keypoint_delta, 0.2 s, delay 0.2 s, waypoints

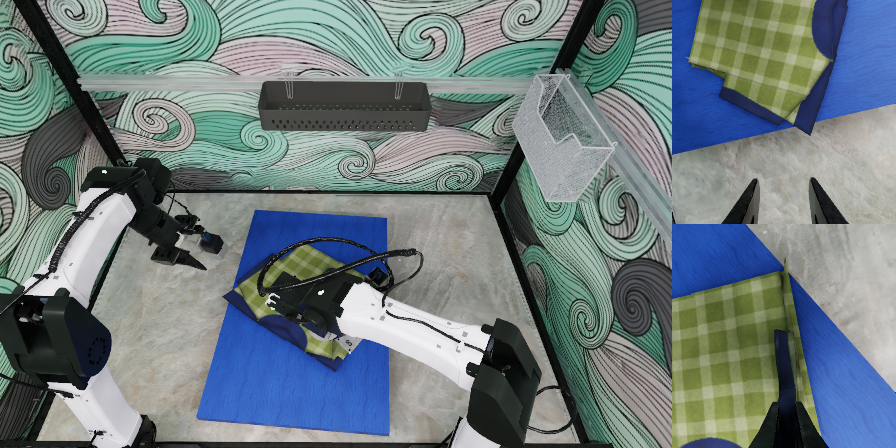R 34 703 346, 25 86 45, 73 14 -67, 11. L -266 657 454, 45 89 4, -30 19 -93, 35. Camera 885, 1 77 64, 100 -1 0

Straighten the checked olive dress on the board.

R548543454445457552423471572 L501500500499500505497502496
